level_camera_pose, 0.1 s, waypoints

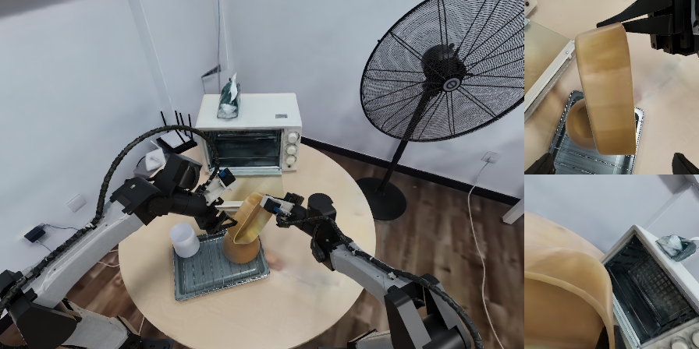R 15 602 487, -73 10 68, 46 -66 60, 3. L -103 568 412, 61 73 32, 52 -5 -85, 82. Camera 873, -1 72 70, 100 1 0
R504651372427510568546434560003 L474642353561573532552495415082

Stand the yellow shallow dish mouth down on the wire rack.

R502645371427501568548430553000 L475640353563571531552491415082
